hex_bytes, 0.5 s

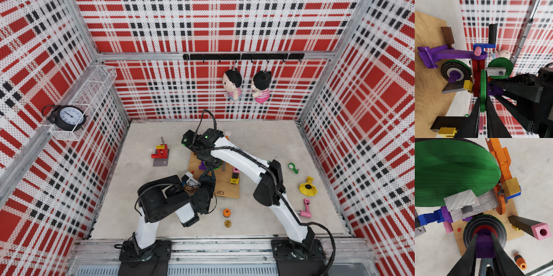R 26 711 472, 20 89 42, 91 0 -42, 23. L 10 738 431, 19 -1 98, 0 -100 -1, 12. Camera 880, 0 77 64, 100 0 0

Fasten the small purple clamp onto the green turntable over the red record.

7F37FA82A7F57FF802FF580E8148007F780D7FCE9E
